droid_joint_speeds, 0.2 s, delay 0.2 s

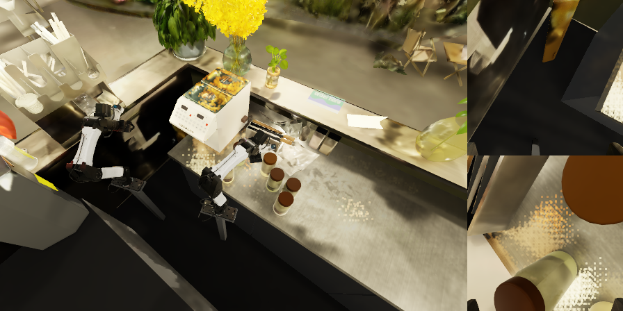R joints -27 80 81 -60 -12 44, 324 -433 244, 55 -4 -83, -78 -39 -50, 94. L joints 13 58 75 -71 5 1, 238 349 282, 59 5 -80, 15 -99 5, 94. Camera -357 -505 1226, 52 16 -84, 29 -96 0

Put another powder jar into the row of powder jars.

[0.81, 0.55, 0.67, -0.41, 0.49, 0.67, 0.00, 0.00, 0.00, 0.00, 0.00, 0.00, 0.00, 0.00]
